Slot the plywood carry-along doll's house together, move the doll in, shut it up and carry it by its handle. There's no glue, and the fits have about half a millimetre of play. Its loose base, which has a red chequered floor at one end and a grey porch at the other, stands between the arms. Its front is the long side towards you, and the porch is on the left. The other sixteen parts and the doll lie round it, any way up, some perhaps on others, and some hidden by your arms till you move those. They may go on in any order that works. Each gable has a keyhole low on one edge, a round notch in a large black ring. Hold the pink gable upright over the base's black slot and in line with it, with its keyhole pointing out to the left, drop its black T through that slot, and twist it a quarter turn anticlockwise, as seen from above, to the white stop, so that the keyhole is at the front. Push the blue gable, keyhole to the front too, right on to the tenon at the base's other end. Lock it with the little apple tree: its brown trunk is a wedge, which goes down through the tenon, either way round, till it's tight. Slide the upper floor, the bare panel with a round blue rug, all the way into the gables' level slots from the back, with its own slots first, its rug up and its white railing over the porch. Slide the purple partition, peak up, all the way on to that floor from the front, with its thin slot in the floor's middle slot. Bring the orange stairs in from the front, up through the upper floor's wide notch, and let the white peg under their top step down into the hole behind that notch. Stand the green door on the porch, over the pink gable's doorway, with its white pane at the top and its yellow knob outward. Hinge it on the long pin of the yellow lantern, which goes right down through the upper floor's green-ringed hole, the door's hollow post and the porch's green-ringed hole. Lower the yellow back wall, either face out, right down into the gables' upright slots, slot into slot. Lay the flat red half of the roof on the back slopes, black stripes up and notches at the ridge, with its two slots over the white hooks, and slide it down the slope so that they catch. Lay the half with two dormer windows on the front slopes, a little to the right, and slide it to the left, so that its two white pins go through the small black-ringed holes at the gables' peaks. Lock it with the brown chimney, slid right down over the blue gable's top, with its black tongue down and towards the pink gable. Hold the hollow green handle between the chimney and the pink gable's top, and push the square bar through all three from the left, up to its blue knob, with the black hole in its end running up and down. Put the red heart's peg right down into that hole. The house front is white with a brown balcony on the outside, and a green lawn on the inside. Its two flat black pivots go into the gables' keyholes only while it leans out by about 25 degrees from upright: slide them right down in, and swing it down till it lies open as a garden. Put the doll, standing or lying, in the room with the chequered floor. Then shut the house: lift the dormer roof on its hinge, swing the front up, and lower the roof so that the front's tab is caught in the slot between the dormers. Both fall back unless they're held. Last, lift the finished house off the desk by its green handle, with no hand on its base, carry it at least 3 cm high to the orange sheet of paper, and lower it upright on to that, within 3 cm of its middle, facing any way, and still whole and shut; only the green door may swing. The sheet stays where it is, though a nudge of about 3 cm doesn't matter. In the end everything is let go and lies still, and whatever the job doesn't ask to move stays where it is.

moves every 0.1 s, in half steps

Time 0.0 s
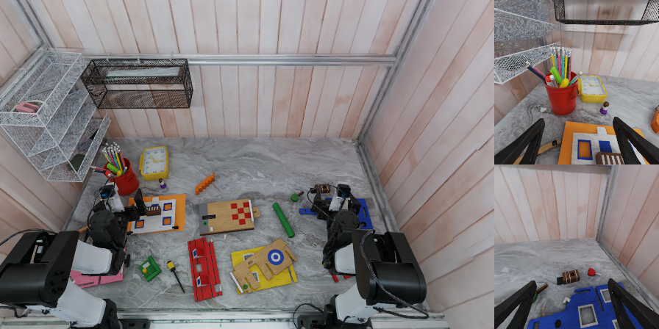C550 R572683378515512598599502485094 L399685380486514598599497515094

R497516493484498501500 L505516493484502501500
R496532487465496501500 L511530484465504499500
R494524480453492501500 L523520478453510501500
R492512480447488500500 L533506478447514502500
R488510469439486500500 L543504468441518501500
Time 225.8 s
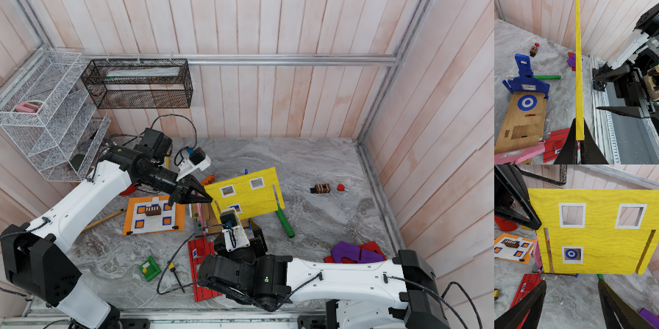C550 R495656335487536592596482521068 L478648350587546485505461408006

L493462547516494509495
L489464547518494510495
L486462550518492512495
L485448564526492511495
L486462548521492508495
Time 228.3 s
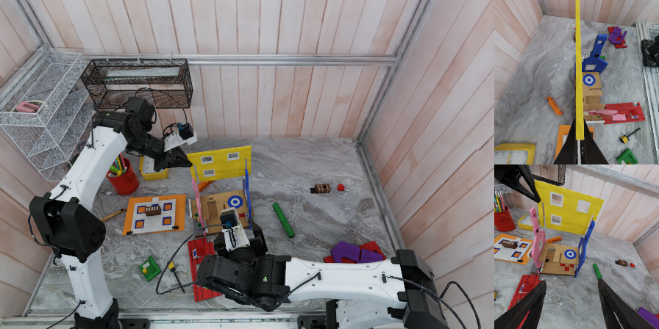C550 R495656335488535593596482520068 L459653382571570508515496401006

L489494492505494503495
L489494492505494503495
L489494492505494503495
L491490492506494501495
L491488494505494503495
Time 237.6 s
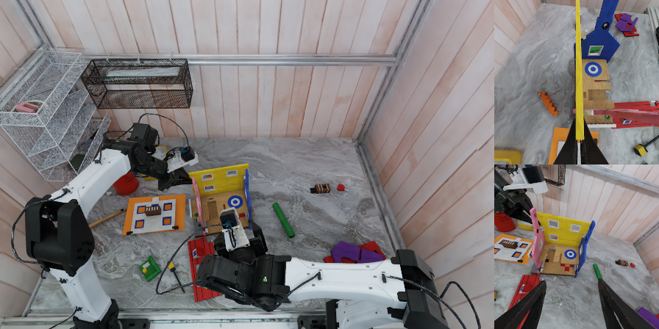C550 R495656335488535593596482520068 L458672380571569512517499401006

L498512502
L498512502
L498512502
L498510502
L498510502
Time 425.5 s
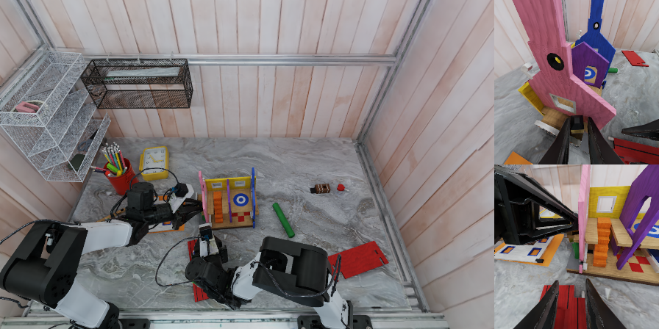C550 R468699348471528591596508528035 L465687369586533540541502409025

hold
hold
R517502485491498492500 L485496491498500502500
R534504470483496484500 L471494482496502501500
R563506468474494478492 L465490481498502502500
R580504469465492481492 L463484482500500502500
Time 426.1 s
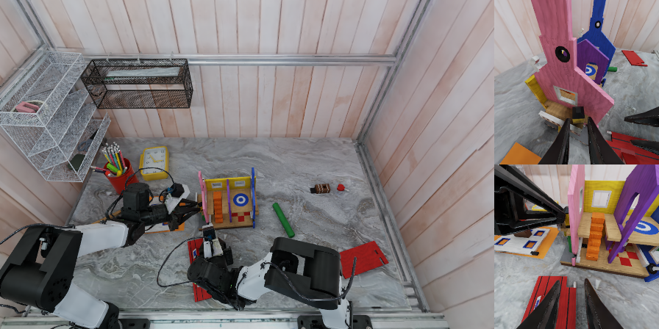C550 R473699345472536589596504529030 L461688367585535540543499410025

R580512475465492481495 L474482487
R586524478463492480500 L487470493511504498500
R594532480462494478500 L498458502517506495500
R602534479460494476500 L503456505519506496500
R571526479469496482500 L505454505519508496500
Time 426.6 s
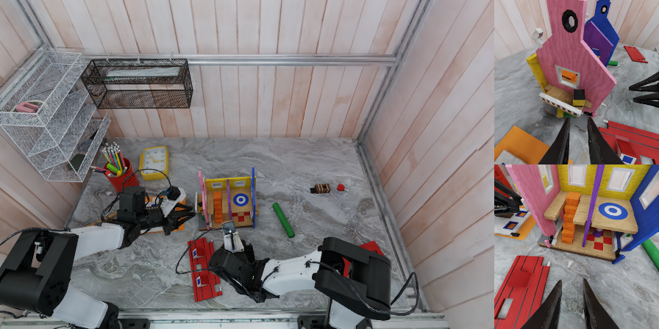C550 R489699343475555580595500530027 L458691365583539540545494411025

R572526478469494482500 L505452505519508496500
R578528475467494481500 L505452507522508494500
R595528472463494478500 L507454507519506496500
R576520478471496482500 L504466509515504497500
R573522470469492482500 L504476509511502498500
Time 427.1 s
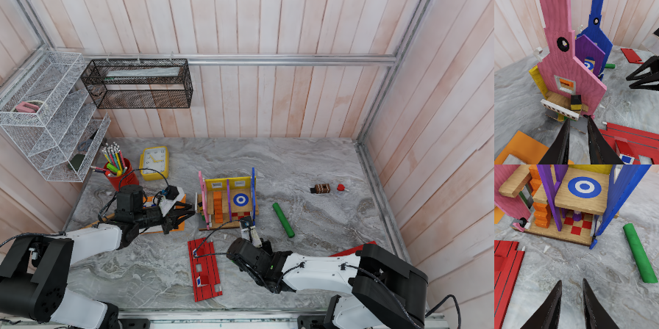C550 R502701342480568571596499529027 L458687365584536539543498410025

R580526465465492479500 L504482509509502498500
R597524462462492478500 L502488509
R576518466469492482500 L501494506
R576520458469488482500
R581522453465488481500
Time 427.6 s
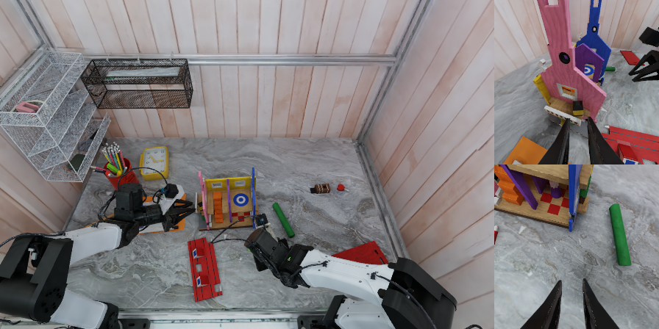C550 R515702339485580559595496530027 L459685366585533540542502409025

R594518449461488482500 L500504500
R578516454466490485500 L500504500
R576516446464486485500 L498504500
R577516442462486484500 L498504500
R588512438460486484500 L500504500
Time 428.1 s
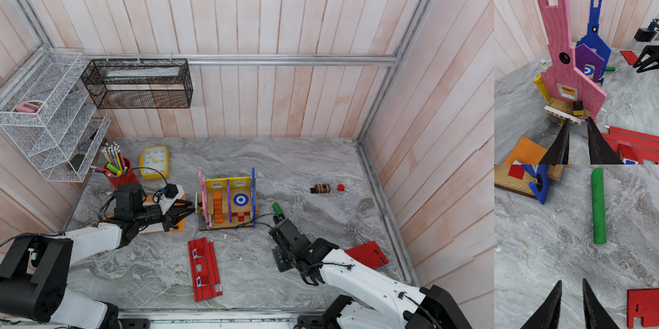C550 R531702335491589544595494531027 L459685366585533540542502409025

R572508445466488487500
R569502442465484489500
R569496442464484489500
R576488444463484491500
R556486452471484494500
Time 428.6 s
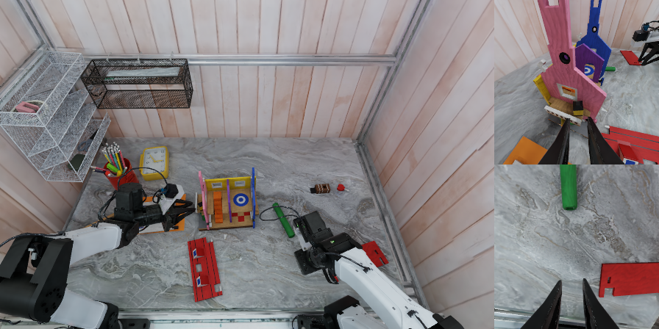C550 R550702328500597526595492531027 L459685366585533540542502409025

R555484450470484496500
R557480450468484498500
R560476453467486500500
R540480461473486501500
R528490461475486505500
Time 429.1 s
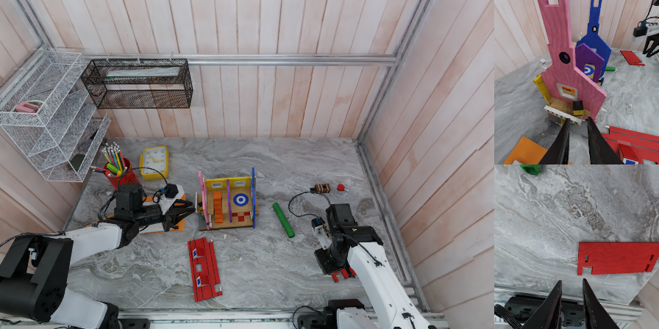C550 R562698324504599513595492532027 L459685366585533540542502409025

R523496464478490508500
R525496468482494509500
R520494473484494509500
R511492478488494510500
R502498480490496510500
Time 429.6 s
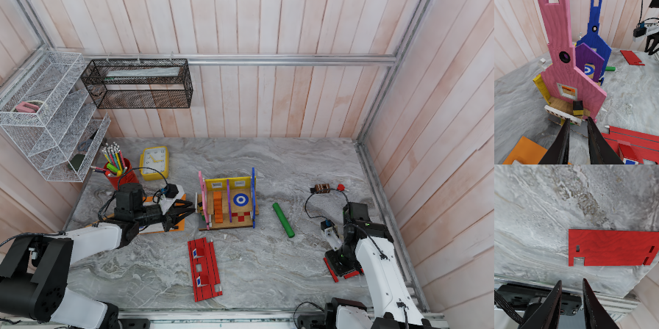C550 R569698321503600504595496532027 L459685366585533540542502409025

R496504481492498509500
R493510482492500509500
R493514482492504509500
R494518480492506509500
R491516482492504509500
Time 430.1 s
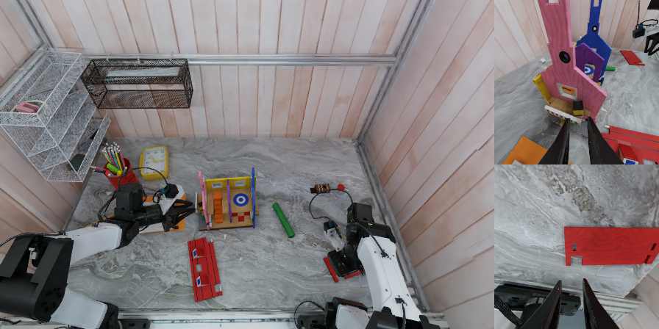C550 R571700321503600503595497530027 L459685366585533540542502409025

R489512482494502509500
R487508485494500509500
R487506483494500509500
R485506483494498509500
R485506483494498509500
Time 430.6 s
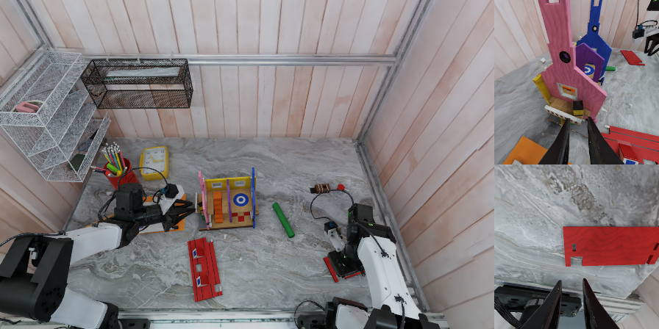C550 R571700321502600503596497529027 L459685366585533540542502409025

R487504483495498507500
R491502486495500505500
R494500491
R497500493
hold
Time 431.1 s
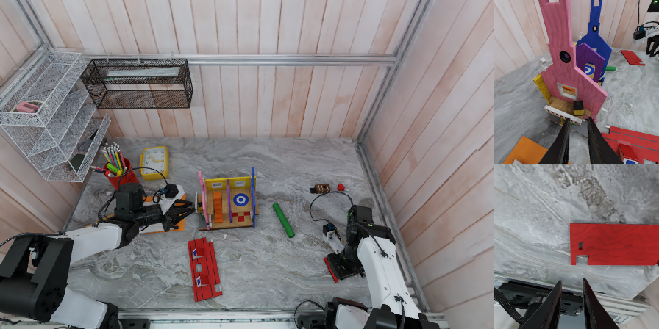C550 R569701319499600500595501530027 L459685366585534540542502409025

hold
hold
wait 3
R504516511504500499500
R506532520509500498500
R506546520509500498500
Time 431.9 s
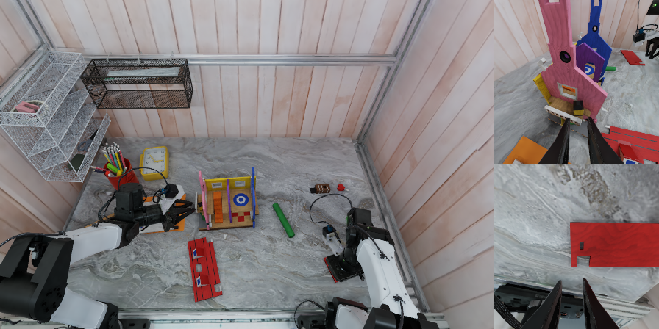C550 R569704318499600500596501529027 L459685366585534540542502409025

R506546522509500498500
R506540522507498497500
R506526522507498497500
R505520517507498497500
R504518513504498499500
